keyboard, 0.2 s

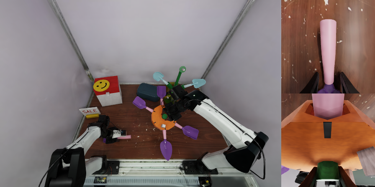R 151 588 299, -39 92 6, 50 27 -82, 32. L -172 780 226, 45 89 6, 5 4 -100, 41. Camera 800, -1 77 64, 100 1 0

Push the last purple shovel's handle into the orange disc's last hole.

R> x32
